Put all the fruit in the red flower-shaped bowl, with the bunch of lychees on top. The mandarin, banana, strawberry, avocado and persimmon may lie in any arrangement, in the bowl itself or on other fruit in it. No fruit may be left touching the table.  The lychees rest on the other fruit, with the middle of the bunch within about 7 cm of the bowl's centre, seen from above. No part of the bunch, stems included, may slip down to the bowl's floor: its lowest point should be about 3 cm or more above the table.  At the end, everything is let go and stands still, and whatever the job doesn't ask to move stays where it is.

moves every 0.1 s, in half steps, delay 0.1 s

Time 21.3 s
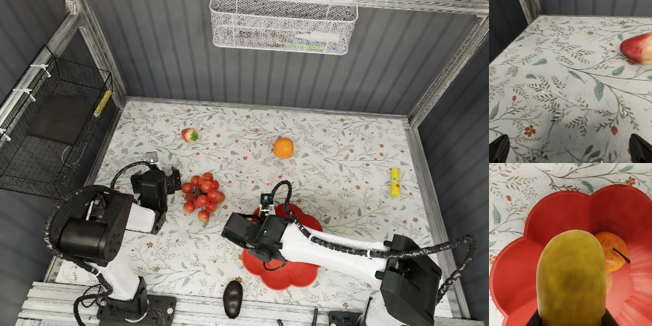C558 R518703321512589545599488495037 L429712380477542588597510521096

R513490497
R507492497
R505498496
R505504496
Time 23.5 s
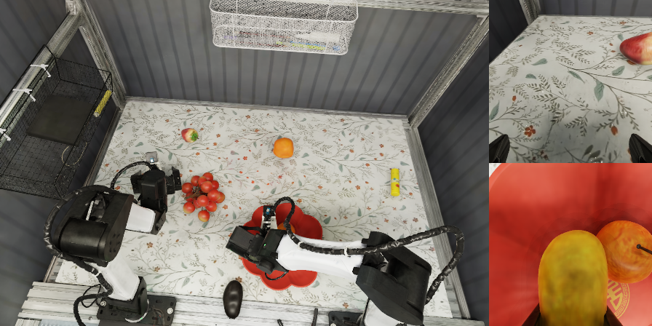C558 R520719321513588546599489494050 L429712380477542588597510521096

R498514504
R497512502
R498508501
hold
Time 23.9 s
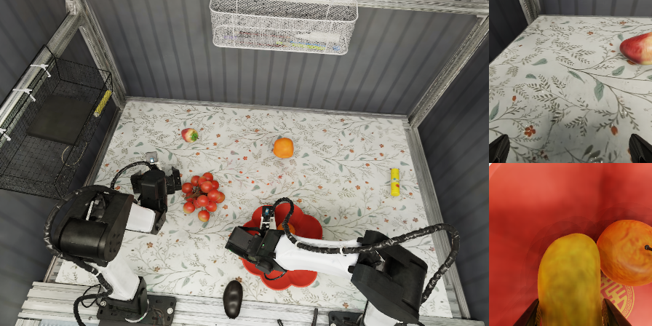C558 R519720321513588546599488495050 L429712380477542588597510521096

hold
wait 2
R497472493
R493444485
R488396489500498500500
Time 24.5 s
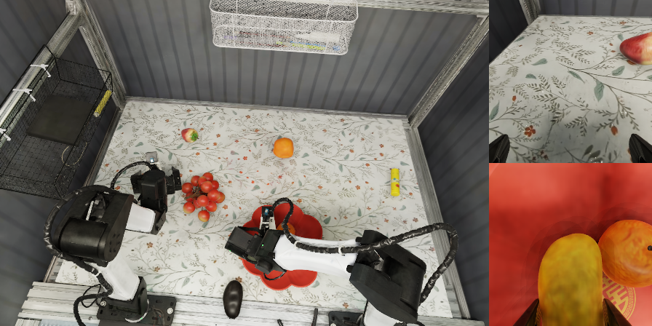C558 R520719321514588545599487495050 L429712380477542588597510521096

R487354493
R506356539501492507508
R531380577498486507508
R557428613494480502517
